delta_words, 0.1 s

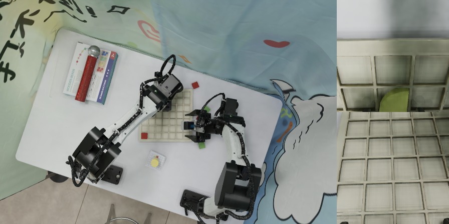R 80 1018 -16, -76 65 2, 2 0 100, 80. L -38 1012 74, 1 100 0, 100 -1 -1, 39. Camera 1034, 0 100 4, 100 0 0

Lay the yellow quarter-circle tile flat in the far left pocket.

R right 2 down 5 ccw 1 tipright 2 close 1 L left 1 down 2 near 1 tipaway 0 open 1
